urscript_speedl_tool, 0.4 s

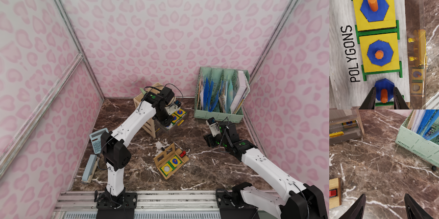R 252 734 418, -24 71 67, 91 -7 40, 63. L 6 666 459, 24 95 18, 65 -2 -76, 28. Camera 887, -1 77 64, 100 1 0

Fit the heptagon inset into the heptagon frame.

speedl(in_tool([0.000, 0.000, 0.000, 0.00, 0.00, 0.00]), a=5) # right
rq_move(85) # right
speedl(in_tool([-0.006, 0.001, 0.016, 0.02, 0.00, 0.01]), a=5) # left
rq_move(182) # left
